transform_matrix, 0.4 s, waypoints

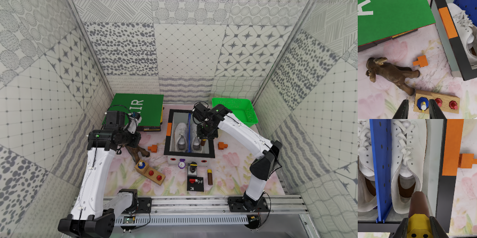R 287 -78 217, 20 -1 -98, -4 -100 0, 26. L 246 269 280, 53 -20 -82, -35 -94 0, 26. Camera -132 80 886, 63 -2 -77, -1 -100 2
right matrix: 0.980 -0.039 0.198 0.287 -0.037 -0.999 -0.012 -0.078 0.198 0.005 -0.980 0.217; gripper: 0.026
left matrix: 0.771 -0.352 0.530 0.246 -0.289 -0.936 -0.202 0.269 0.567 0.002 -0.823 0.280; gripper: 0.026

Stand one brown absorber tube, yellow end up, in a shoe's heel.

right matrix: 0.983 -0.004 0.182 0.283 -0.007 -1.000 0.013 -0.055 0.182 -0.014 -0.983 0.201; gripper: 0.000
left matrix: 0.763 -0.355 0.540 0.248 -0.291 -0.935 -0.204 0.269 0.577 -0.002 -0.816 0.280
